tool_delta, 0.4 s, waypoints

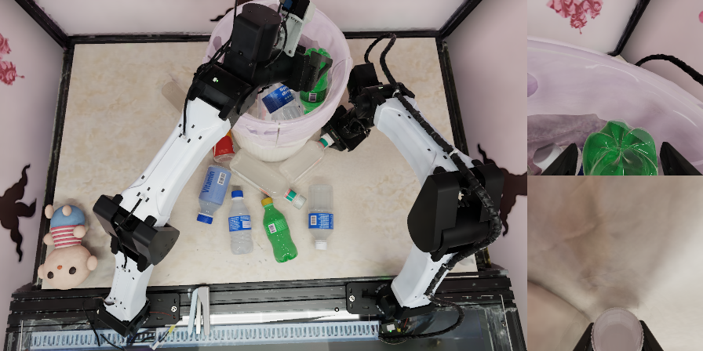R 179 729 266, -29 96 2, 64 21 -74, 35. L 102 503 354, 75 44 50, 66 -38 -65, 68. Camera 759, 1 98 22, 100 -1 0

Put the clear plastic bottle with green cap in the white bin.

R500500500500500500465 L500500498500499500501
